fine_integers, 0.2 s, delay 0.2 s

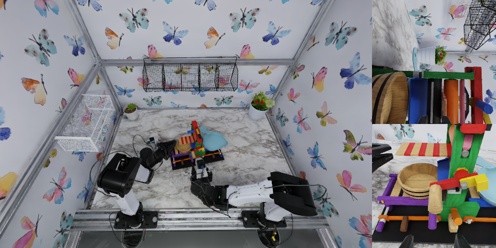R 217 12 135, 94 22 -27, 23 -97 0, 38. L 350 133 141, 72 -69 -4, 4 -1 100, 15. Camera -117 68 881, 63 0 -78, -1 -100 0
21728,1230,13488,-23816,-2809,-18009,3782,34963,13317,14103,15039,6586,6077,1462

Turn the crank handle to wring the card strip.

23019,1506,13682,-23833,-2451,-18281,3828,33183,12642,15025,15026,5697,5679,1552
